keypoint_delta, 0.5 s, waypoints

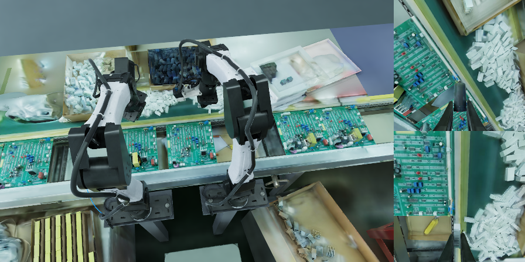R 27 761 542, -13 99 2, -13 -3 99, 6. L -205 741 493, -2 96 29, 38 -26 89, 15. Camera 1106, 0 87 49, 100 -1 0

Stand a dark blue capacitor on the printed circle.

R346510475501500504505501491 L406509402578496461610483484
